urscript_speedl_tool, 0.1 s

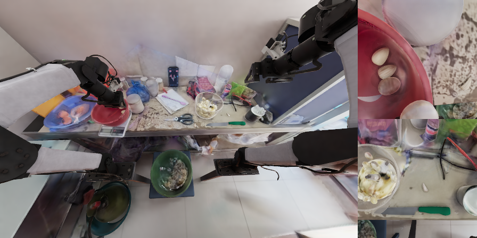R 339 242 377, -2 86 51, 100 1 3, 92. L -296 401 365, 10 95 30, 100 -9 -3, 29. Camera 555, 2 82 58, 100 -2 0

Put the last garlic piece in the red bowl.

speedl(in_tool([0.000, 0.000, 0.000, 0.00, 0.00, 0.00]), a=5) # right
rq_move(0) # right
speedl(in_tool([0.001, -0.117, 0.034, 0.06, 0.03, -0.29]), a=5) # left
rq_move(191) # left
